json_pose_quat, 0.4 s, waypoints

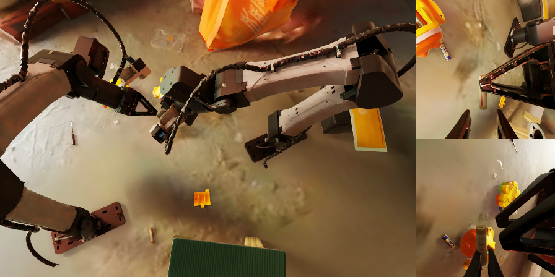R 192 -29 135, 50 49 -71, 62 37 69, 10. L 194 14 147, -39 -64 -66, -62 -35 70, 31. Camera -122 -20 701, 30 -13 -94, -42 -91 -1
{"right": {"position": [0.192, -0.029, 0.135], "rotation": [0.117, 0.430, 0.818, 0.362], "gripper": 0.010}, "left": {"position": [0.194, 0.014, 0.147], "rotation": [0.410, 0.820, -0.398, -0.037], "gripper": 0.031}}

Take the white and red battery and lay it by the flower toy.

{"right": {"rotation": [0.118, 0.431, 0.819, 0.361], "gripper": 0.000}, "left": {"position": [0.184, 0.002, 0.129], "rotation": [0.409, 0.824, -0.390, -0.037], "gripper": 0.030}}
